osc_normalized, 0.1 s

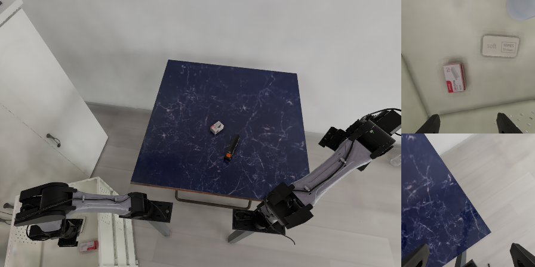R 194 -431 311, 38 -29 -88, -60 -80 1, 92. L -109 560 -150, -5 16 -99, 99 13 -3, 63. Camera -174 11 947, 51 3 -86, 9 -100 2

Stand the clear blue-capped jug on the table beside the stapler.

[0.000, 0.000, 0.000, 0.000, 0.000, 0.000, -1.00, 0.079, 0.080, 0.112, 0.108, 0.007, -0.029, -0.36]
